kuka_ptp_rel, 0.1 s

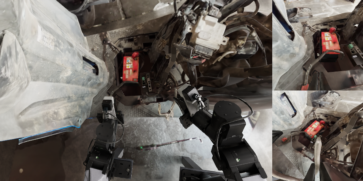R joints 19 68 53 -23 -23 -13, 313 -31 221, 56 61 -57, 70 -71 -7, 9. L joints -7 48 9 14 -9 -5, 288 212 104, 90 7 -44, 8 -100 0, 5. Camera 236 71 785, 16 8 -98, 12 -99 -6

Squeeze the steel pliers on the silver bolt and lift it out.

R: PTP_REL {A1 0.79, A2 2.58, A3 1.63, A4 1.59, A5 -2.09, A6 -0.79}
R: GRIP(0.0)
L: GRIP(5.9)
